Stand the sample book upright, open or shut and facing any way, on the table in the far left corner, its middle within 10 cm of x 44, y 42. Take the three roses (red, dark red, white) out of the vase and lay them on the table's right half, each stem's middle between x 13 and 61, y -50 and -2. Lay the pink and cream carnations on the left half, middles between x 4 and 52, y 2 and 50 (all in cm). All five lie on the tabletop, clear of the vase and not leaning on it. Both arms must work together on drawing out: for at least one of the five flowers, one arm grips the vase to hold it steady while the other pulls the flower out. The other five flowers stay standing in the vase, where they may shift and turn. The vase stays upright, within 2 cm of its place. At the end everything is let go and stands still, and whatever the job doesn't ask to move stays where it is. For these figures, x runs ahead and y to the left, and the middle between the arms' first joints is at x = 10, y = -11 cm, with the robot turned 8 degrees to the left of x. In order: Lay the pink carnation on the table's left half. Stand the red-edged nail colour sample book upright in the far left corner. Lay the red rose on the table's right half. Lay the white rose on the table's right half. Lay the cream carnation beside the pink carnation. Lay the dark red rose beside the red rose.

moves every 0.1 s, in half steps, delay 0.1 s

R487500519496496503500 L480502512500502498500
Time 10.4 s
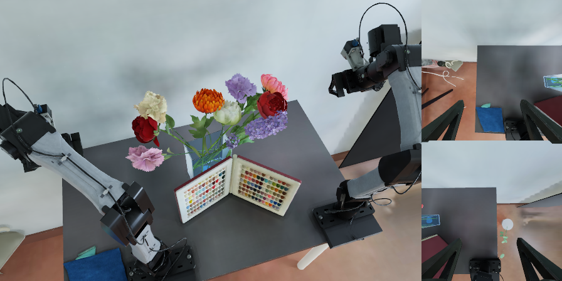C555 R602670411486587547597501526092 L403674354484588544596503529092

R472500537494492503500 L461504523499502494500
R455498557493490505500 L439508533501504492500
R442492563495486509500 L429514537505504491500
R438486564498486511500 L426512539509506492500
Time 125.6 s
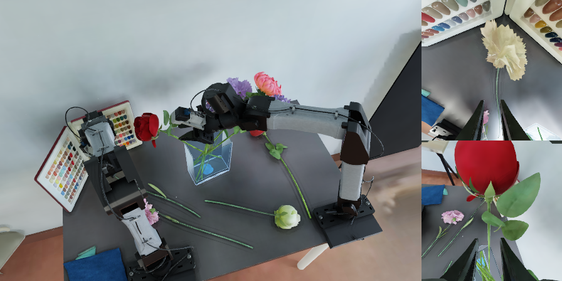C555 R480685379417554510495475597037 L420731371491600499546506588027

L500470512509500505500
L498470513509500505500
L498474513509498505500
L499482508505498503500
L501492504
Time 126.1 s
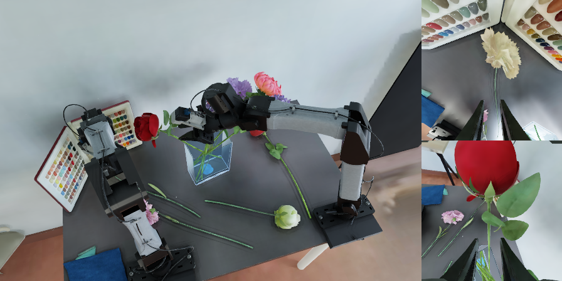C555 R480685379417554510495475597037 L420727373489599502546503589027

hold
hold
hold
hold
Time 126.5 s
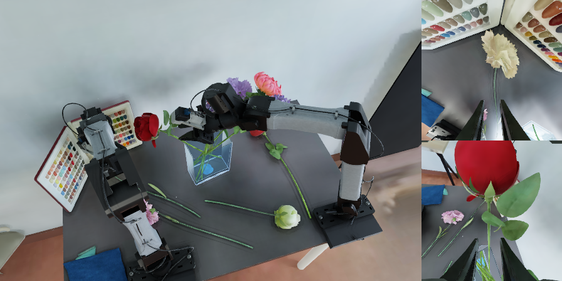C555 R480685379417554510495475597037 L420727373489599502545503589027

hold
hold
hold
R490506500500500500495
R482512499500500500495
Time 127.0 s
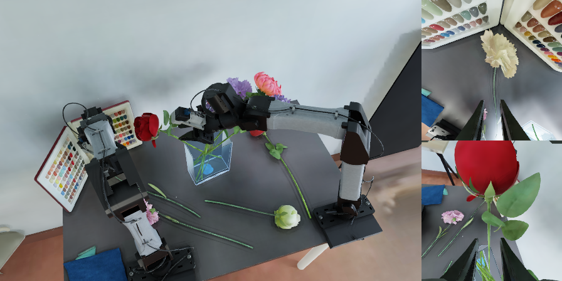C555 R479685379416554510495475597035 L420727373489599502545503589027

R467522500498500498490
R455534500497500496493
R449530501500500498491
R452514502500500502494
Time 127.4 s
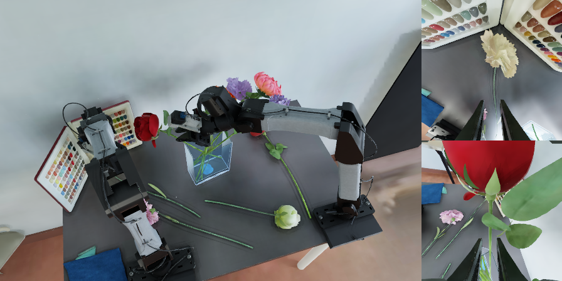C555 R475692379418557508493476597023 L420727373489599502545503589027

R460496503501502506500
R466490504501502506500
R474488503501502506495
R478488502501502504495
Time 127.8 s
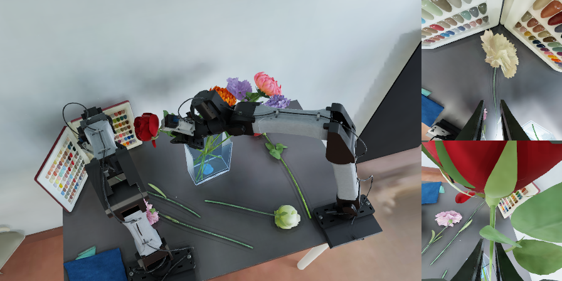C555 R472693379418556509493475597017 L420727373488599502545503589027

R482488501499502504491
R484488501499502504492
R486490498499502504494
R486490498499502504495
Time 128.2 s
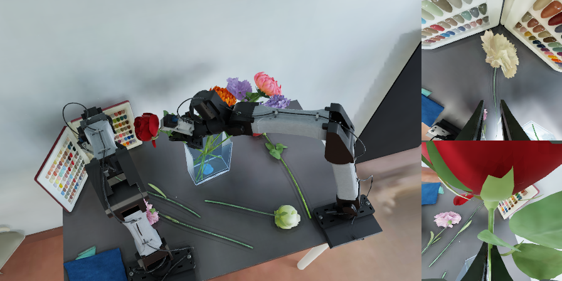C555 R471693379417556509494475597004 L420727373488599502545503589027

R488490500
R490492500
R494492499
R496494499
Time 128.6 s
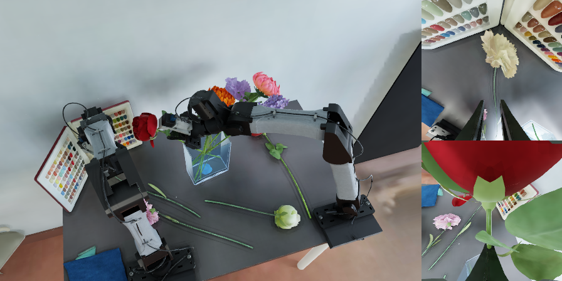C555 R470693379417555510495476597000 L420727373488599502545503589027

R498494498
R502484498501498504500
R504474497499498508500
R507452495498498514500
R513432492499498518500
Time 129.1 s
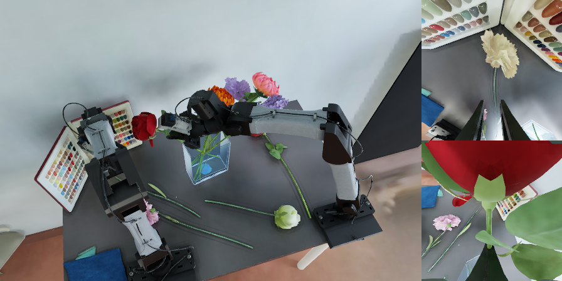C555 R469691380416553510496476597000 L420727373488599502545503589027

R516418489497500519500
R518400487498500521500
R516386487498502523500
R512376486498504523500
